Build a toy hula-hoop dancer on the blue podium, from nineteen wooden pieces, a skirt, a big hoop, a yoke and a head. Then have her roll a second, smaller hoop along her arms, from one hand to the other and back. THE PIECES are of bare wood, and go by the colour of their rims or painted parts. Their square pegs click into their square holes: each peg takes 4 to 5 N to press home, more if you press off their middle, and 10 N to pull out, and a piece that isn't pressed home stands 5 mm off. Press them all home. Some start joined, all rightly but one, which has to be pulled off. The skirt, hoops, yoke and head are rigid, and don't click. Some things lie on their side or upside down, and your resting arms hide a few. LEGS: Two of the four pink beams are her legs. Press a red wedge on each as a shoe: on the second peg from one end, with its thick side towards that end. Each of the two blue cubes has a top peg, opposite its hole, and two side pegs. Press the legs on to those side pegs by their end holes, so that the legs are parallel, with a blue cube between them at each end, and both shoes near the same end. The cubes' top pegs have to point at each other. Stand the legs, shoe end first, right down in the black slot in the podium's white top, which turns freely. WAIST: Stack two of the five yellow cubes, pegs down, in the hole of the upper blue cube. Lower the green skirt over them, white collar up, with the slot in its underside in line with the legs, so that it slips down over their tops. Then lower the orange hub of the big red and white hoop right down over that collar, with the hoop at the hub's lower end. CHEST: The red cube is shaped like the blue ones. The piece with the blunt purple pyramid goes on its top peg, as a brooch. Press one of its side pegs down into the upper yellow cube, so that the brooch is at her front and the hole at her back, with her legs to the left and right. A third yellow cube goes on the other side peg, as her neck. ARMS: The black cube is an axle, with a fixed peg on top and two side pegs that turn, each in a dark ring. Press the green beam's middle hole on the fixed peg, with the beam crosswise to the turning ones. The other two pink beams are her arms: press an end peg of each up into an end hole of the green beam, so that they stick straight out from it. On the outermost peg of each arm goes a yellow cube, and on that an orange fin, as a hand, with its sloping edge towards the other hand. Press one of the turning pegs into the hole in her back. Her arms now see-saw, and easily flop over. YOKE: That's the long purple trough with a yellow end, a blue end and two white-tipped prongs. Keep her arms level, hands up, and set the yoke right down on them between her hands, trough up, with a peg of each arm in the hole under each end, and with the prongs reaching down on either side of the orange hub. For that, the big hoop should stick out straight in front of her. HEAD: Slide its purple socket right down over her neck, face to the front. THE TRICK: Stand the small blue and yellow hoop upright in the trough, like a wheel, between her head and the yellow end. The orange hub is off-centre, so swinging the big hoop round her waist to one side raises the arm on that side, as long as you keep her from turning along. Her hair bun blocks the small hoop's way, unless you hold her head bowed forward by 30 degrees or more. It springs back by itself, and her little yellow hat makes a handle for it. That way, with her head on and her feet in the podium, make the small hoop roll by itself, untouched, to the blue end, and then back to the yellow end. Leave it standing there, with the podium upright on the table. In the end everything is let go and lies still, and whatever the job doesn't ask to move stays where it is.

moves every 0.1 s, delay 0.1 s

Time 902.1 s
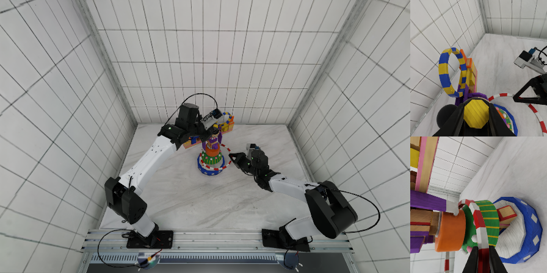C550 R531688374442538572551586496011 L508639377570547554545529416022

L504503498515499509490
L504503497515499509490
L503504498515499509490
L503504498514498509490
